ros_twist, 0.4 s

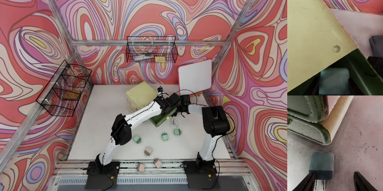R 413 -146 40, 34 67 -66, 90 -44 1, 57. L 375 -61 193, 72 9 -68, 13 -99 0, 41. Camera -129 53 883, 64 0 -77, -1 -100 0

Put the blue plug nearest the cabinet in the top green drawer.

right_twist: {linear: {x: 0.000, y: 0.000, z: 0.000}, angular: {x: 0.00, y: 0.00, z: 0.00}}
right_gripper: {position: 0.058}
left_twist: {linear: {x: 0.004, y: 0.007, z: 0.003}, angular: {x: 0.00, y: 0.00, z: 0.01}}
left_gripper: {position: 0.054}
